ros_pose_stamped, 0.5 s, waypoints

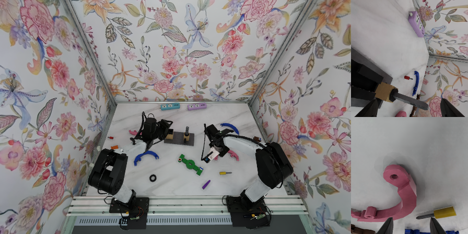R 288 -210 50, 22 -26 -94, 77 63 1, 40. L 401 102 147, 67 -61 -43, 30 -31 90, 68. Camera -128 70 892, 63 -1 -77, -1 -100 0
right_pose: {position: {x: 0.2882, y: -0.2097, z: 0.0504}, orientation: {x: 0.423, y: 0.890, z: -0.070, w: 0.156}}
right_gripper: {position: 0.0396}
left_pose: {position: {x: 0.4006, y: 0.1015, z: 0.1474}, orientation: {x: 0.779, y: 0.332, z: 0.223, w: 0.484}}
left_gripper: {position: 0.0677}

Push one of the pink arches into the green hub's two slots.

right_pose: {position: {x: 0.2894, y: -0.2140, z: 0.0317}, orientation: {x: 0.422, y: 0.889, z: -0.074, w: 0.158}}
right_gripper: {position: 0.0330}
left_pose: {position: {x: 0.4006, y: 0.1015, z: 0.1472}, orientation: {x: 0.779, y: 0.332, z: 0.223, w: 0.484}}
